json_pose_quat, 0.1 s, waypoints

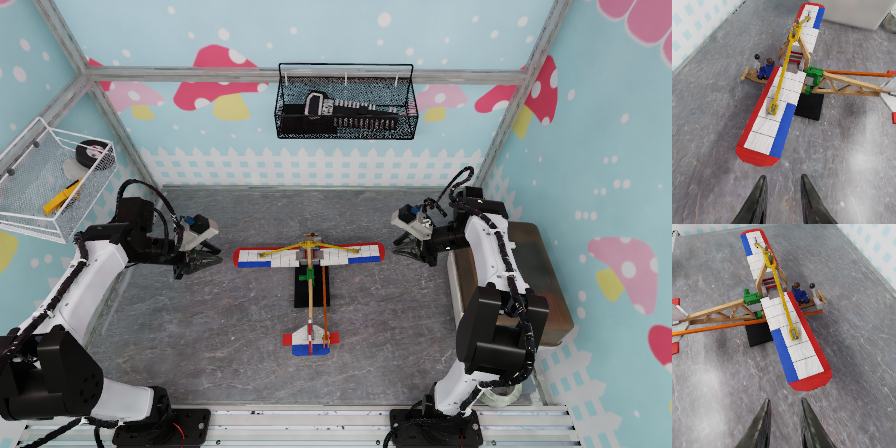R 344 -228 222, 20 78 -59, 97 -25 0, 22. L 317 200 220, 29 -76 -59, -93 -36 0, 25. Camera -117 -75 883, 63 -1 -78, 0 -100 1
{"right": {"position": [0.344, -0.228, 0.222], "rotation": [0.278, -0.705, -0.545, -0.359], "gripper": 0.022}, "left": {"position": [0.317, 0.200, 0.220], "rotation": [0.257, 0.735, -0.504, 0.374], "gripper": 0.025}}

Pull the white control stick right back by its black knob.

{"done": true}
